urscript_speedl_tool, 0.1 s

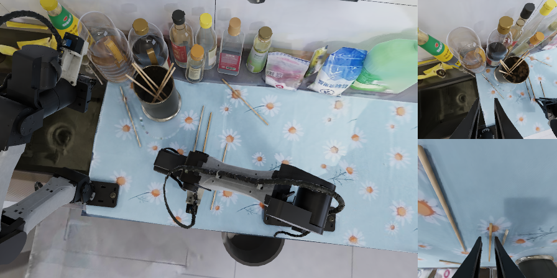R -22 996 110, 4 99 17, -98 1 19, 23. L -271 736 280, 22 80 56, 93 0 -36, 25. Camera 1021, 0 98 20, 100 0 0

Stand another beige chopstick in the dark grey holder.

speedl(in_tool([0.006, -0.001, 0.026, 0.00, 0.00, 0.00]), a=5) # right
rq_move(191) # right
speedl(in_tool([0.000, 0.000, 0.000, 0.00, 0.00, 0.00]), a=5) # left
rq_move(188) # left
